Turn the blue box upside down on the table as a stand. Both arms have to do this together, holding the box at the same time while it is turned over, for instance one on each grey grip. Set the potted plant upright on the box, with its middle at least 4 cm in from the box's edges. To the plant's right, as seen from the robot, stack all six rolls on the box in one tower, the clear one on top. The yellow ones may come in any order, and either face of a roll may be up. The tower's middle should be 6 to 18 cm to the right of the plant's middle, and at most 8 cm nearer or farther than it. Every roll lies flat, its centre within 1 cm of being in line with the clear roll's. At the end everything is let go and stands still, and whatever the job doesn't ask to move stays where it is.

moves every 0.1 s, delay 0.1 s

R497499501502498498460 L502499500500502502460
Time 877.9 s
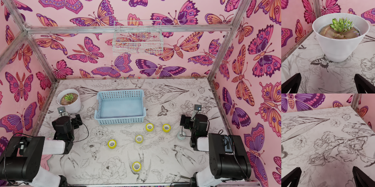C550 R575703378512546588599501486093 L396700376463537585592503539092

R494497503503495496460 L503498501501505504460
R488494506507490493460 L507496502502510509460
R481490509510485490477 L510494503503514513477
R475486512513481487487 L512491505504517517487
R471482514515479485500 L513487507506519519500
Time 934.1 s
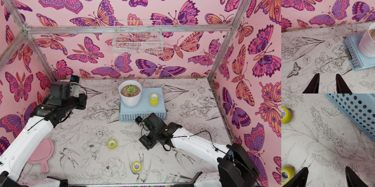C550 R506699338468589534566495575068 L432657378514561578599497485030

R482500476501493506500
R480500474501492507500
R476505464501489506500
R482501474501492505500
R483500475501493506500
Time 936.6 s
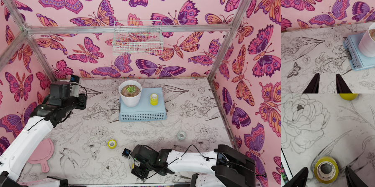C550 R494712311455587520538499592068 L432657378514561578599497485030

R497495499
R498496500
R499497500
R499498501
hold
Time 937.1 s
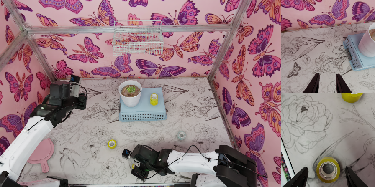C550 R494711311453586519537500593068 L432657378514561578599497485030

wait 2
R500507500
R500514500
R501518500
R503523499
R503517499500500498492
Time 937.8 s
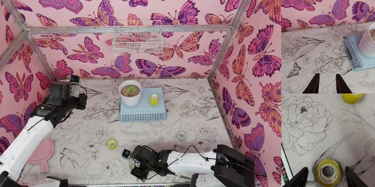C550 R493714311453586519537500593068 L432657378514561578599497485030

R502511499500500499492
R502507500500500499489
R503507499500500499493
R504508499
R505509498
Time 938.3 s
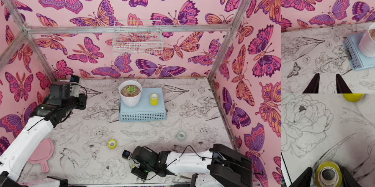C550 R493715311451585520537500593054 L432657378514561578599497485030

R504507499
R503505499
R501502500500500499492
R501501500500500499492
R501501500500500499484
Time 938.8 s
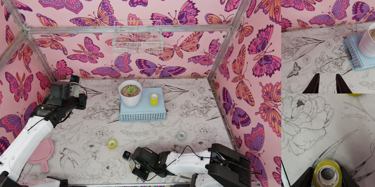C550 R494717311453586519537500593047 L432657378514561578599497485030

R501500500500500499488
R500500500500500500490
R501500500500500500492
R500500500500500500492
R501492503500503500490
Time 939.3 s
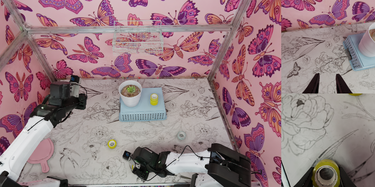C550 R494717311453586519537500593044 L432657378514561578599497485030

R503484507500506500490
R507469520500511500490
R509455533500515501490
R511447546501518502490
R517448550500517500490
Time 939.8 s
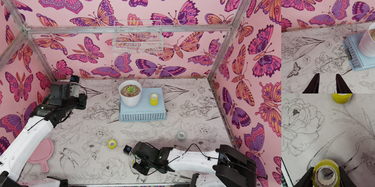C550 R495706319454585525547500588044 L432657378514561578599497485030

R522455549499516498490
R524458548498514497490
R523460548498512498490
R522462548498511498490
R519470542497510498490
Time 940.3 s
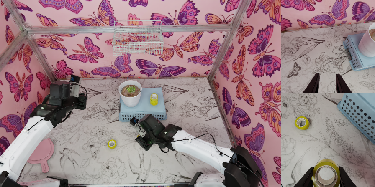C550 R502688343461585536566498575044 L432657378514561578599497485030

R516475535497508499490
R514478532497508499490
R509485520498505500490
R508485523498505500490
R510484527499506500490
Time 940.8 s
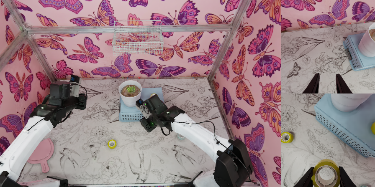C550 R507681356467586539574498567044 L432657378514561578599497485030

R511480536499508501490
R510484527500507501490
R510487527500507501490
R511489530499508501490
R512486540499510501490
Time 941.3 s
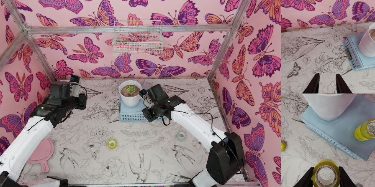C550 R510676368471586542580498560044 L432657378514561578599497485030

R511488530500508501490
R511491529500508501490
R512494531499509501490
R514494542500512501490
R513496532500510501490
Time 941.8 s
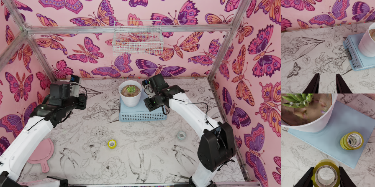C550 R514674383475586544586498551044 L432657378514561578599497485030

R513499528499511501490
R512500527500511501490
R511500532500511501490
R512501527500510501490
R512503523500510501490
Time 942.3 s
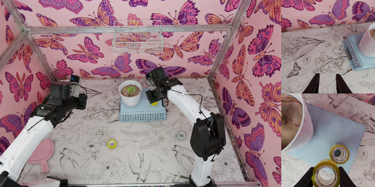C550 R517677394480587545591499542044 L432657378514561578599497485030

R510503517501509501490
R507502515501509501490
R506501515502508501490
R506499516502508502490
R506499515503508502490
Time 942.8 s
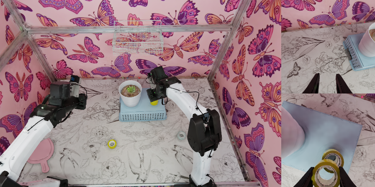C550 R519680396483588545593499536044 L432657378514561578599497485030

R506499514503508502490
R505501513503508501490
R505501511502507501490
R504502509502505501490
R504500508502504501490
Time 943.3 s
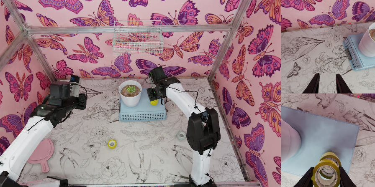C550 R519681399485587546595499532044 L432657378514561578599497485030

R504498507502504501490
R504499506501504501490
R504499505501503501490
R504500505
R503499504
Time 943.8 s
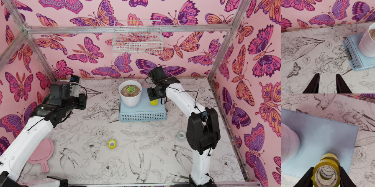C550 R520681400485587548595500530044 L432657378514561578599497485030

R502500503
hold
hold
hold
hold
R499499500500500500525
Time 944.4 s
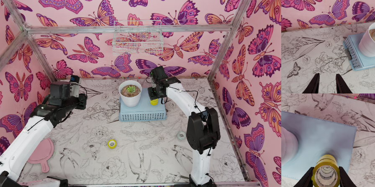C550 R520681400485587548596500529044 L432657378514561578599497485030

R499499500500500500525
R499499500500500500516
hold
hold
hold
R502494492500499498500
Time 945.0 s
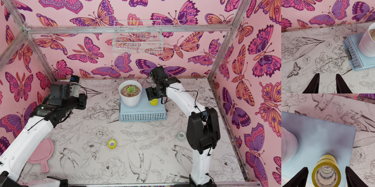C550 R520681400485586548596500529068 L432657378514561578599497485030

R503490484501497497500
R502486470501494496500
R500482457501491495500
R496477453502490496500
R489481454503488497500
